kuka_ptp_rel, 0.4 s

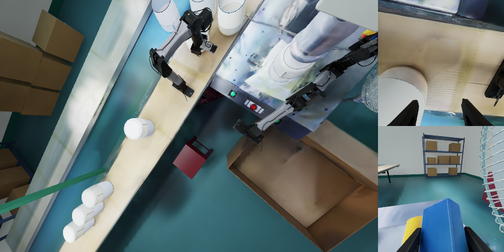R joints -13 162 131 36 3 -2, 730 -499 113, 95 -30 7, -30 -95 3, 53. L joints -12 88 87 -89 1 68, 251 260 169, -1 0 -100, -98 -18 1, 57. Camera -46 -136 969, -18 21 -96, 55 -78 -28

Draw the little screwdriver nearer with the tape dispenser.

R: PTP_REL {A1 -0.10, A2 -6.93, A3 -10.69, A4 0.86, A5 -0.06, A6 -0.09}
R: GRIP(32.4)
L: GRIP(57.1)
